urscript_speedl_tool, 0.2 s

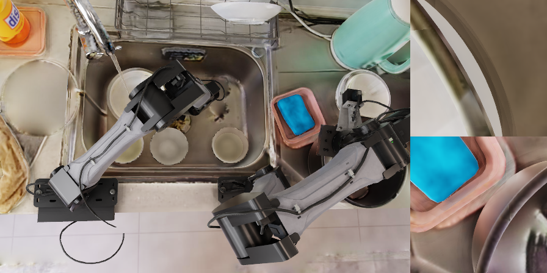R 383 680 122, 18 95 25, 98 -14 -16, 48. L -27 1024 291, -53 82 22, 78 57 -25, 46. Camera 1049, 12 98 18, 99 -12 0

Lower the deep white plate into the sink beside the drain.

speedl(in_tool([0.000, 0.000, 0.000, 0.00, 0.00, 0.00]), a=5) # right
rq_move(123) # right
speedl(in_tool([-0.002, 0.019, -0.092, 0.02, -0.09, 0.04]), a=5) # left
rq_move(100) # left
